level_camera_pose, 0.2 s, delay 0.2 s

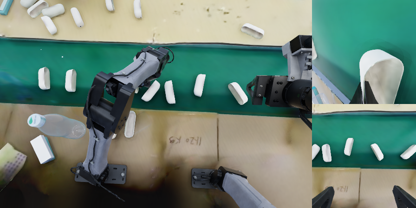R 295 399 156, 1 88 48, 100 0 -3, 92. L -116 690 294, -58 81 10, 81 58 3, 3. Camera 702, 0 96 27, 100 0 0
R574600289501588548600500497092 L471672324442581510581558503003

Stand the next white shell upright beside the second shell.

L471658323441580510581559502000
